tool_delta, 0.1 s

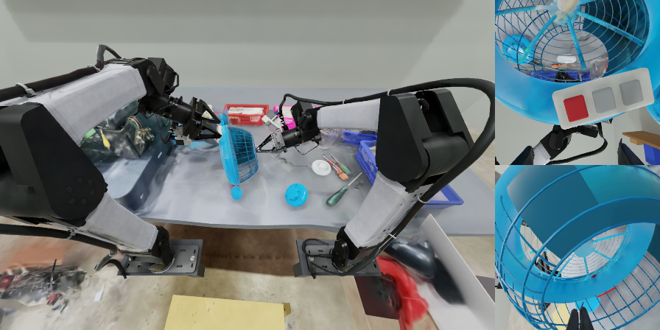R 44 416 392, -91 40 -8, 30 80 52, 0. L -92 323 393, 79 60 15, -15 -5 99, 60. Camera 564, 1 79 61, 100 -1 0

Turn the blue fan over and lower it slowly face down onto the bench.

L520496515503504493499
